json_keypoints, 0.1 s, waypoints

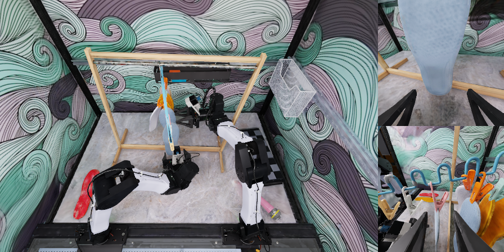R 412 -11 307, -14 99 0, 99 14 0, 43. L 342 10 120, 96 24 -18, 23 -97 -4, 91. Camera -129 -61 880, 65 0 -76, 0 -100 0
{"right": {"points": [428.6, -130.1, 307.1, 381.0, -15.5, 306.7, 443.4, -7.0, 306.6]}, "left": {"points": [227.0, -17.9, 141.7, 354.4, -43.5, 117.8, 328.8, 64.2, 122.6]}}

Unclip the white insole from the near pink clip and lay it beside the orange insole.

{"right": {"points": [428.7, -129.4, 309.2, 381.8, -14.5, 308.5, 444.2, -6.3, 308.8]}, "left": {"points": [233.6, -22.6, 145.3, 362.6, -45.8, 126.6, 333.8, 62.3, 128.5]}}
